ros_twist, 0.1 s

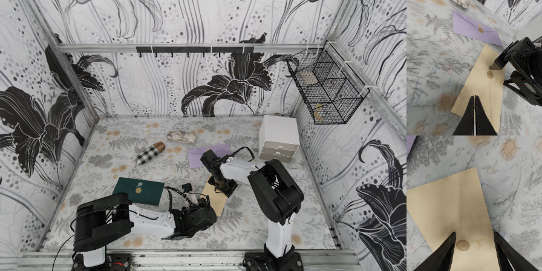R 292 -144 15, 18 -13 -98, -64 -77 -2, 64. L 220 -49 39, 77 -26 -59, 4 -90 44, 0. Camera -126 -56 878, 64 0 -77, -1 -100 0

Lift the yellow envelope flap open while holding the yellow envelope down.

right_twist: {linear: {x: -0.004, y: 0.002, z: 0.001}, angular: {x: -0.03, y: 0.01, z: -0.01}}
right_gripper: {position: 0.059}
left_twist: {linear: {x: 0.000, y: 0.000, z: 0.000}, angular: {x: 0.00, y: 0.00, z: 0.00}}
left_gripper: {position: 0.000}
